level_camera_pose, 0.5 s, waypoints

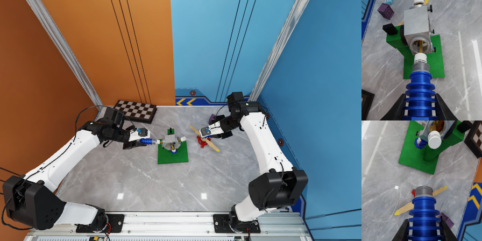R 142 562 394, -47 85 24, -32 -41 85, 40. L -185 597 370, 66 72 21, 2 26 -97, 39. Camera 796, -1 77 64, 100 1 0
R535640349453585524468459585040 L454649343566572521502526403039

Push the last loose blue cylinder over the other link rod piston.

R535640349453585524468459585000 L455650343566572520501526403000
